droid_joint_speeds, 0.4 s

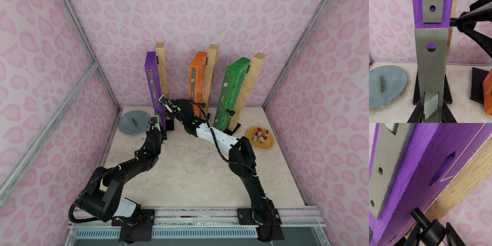R joints 43 132 117 8 8 -30, 518 150 281, 81 58 -13, 55 -66 51, 31. L joints -23 82 38 33 -24 -7, 418 202 208, 98 3 -19, 4 -100 3, 20. Camera -111 59 883, 63 0 -78, -1 -100 0

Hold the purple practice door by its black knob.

[0.00, 0.00, 0.00, 0.00, 0.00, 0.00, 1.00, 0.03, -0.03, 0.08, -0.11, 0.03, 0.01, 1.00]
